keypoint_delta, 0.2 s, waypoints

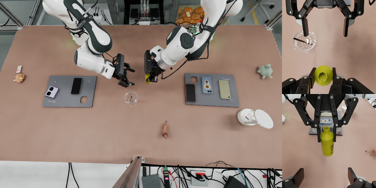R -63 795 395, 77 64 -1, -1 -1 -100, 89. L 24 782 394, -42 91 0, 0 0 100, 36. Camera 1048, -2 94 34, 100 3 0

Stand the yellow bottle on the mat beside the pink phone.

R481481508498501507500503498 L580499505498500452502500524
